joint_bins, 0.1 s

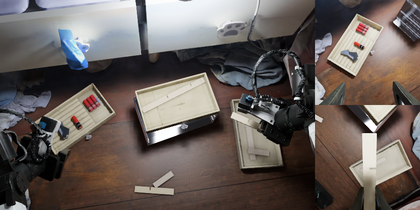R joints -12 93 90 -83 -14 -67, 303 -275 205, 13 21 -97, 83 -56 -1, 17. L joints 15 78 66 -50 24 40, 329 270 189, 51 -28 -81, -51 -86 -2, 70. Camera 143 26 967, 32 -5 -95, -14 -99 0

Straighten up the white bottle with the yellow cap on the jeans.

128 128 128 128 128 128 30 128 128 128 129 128 128 191
